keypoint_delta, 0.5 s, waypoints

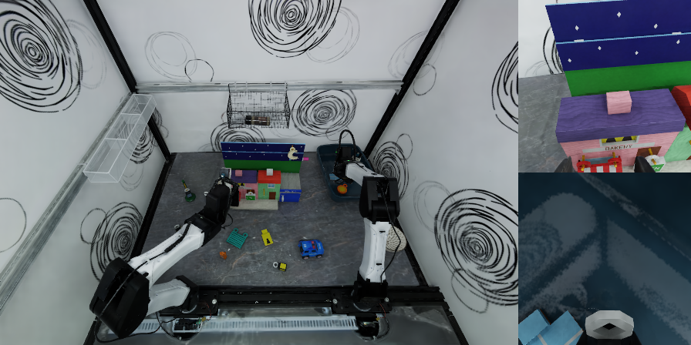R 447 843 682, 45 77 46, 72 0 -70, 22. L -116 664 491, 9 32 94, 99 3 -11, 40. Camera 890, 0 77 64, 100 0 0

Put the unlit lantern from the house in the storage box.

R508515502520498485488498515 L500500500504501499495501500
